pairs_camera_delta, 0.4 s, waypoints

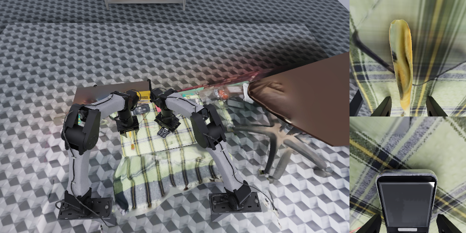R -37 59 1054, -2 56 83, 80 50 -32, 71. L -223 88 1032, 3 66 75, 95 -25 18, 47. Camera 930, 2 -55 -83

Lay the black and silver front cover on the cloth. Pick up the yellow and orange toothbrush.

R: position x=-1 y=+0 z=-1 rotation rx=+0.0 ry=-0.1 rz=-0.1 grip=-3 | L: rotation rx=-0.2 ry=-0.5 rz=-0.2 grip=-5
